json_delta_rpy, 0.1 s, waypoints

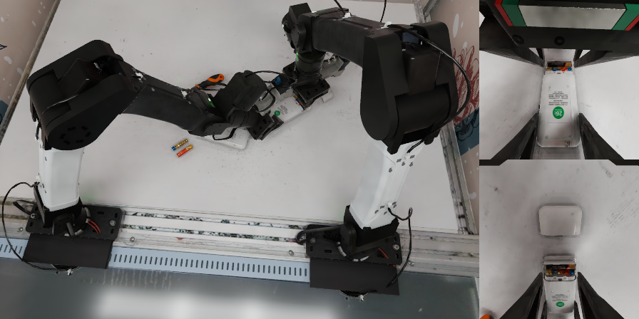R 354 -190 34, 8 -8 -99, -82 -57 -2, 48. L 303 -119 19, 44 -61 -66, -81 -59 1, 54. Camera -112 -70 700, 39 3 -92, 8 -100 0

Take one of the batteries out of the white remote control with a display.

{"right": {"position": {"x": 0.2, "y": -1.0, "z": -9.1}, "rotation": {"roll": -0.5, "pitch": 1.5, "yaw": 0.0}, "grip": 0.50}, "left": {"position": {"x": -1.7, "y": 4.6, "z": -6.2}, "rotation": {"roll": 0.9, "pitch": 1.2, "yaw": -0.3}, "grip": 0.42}}
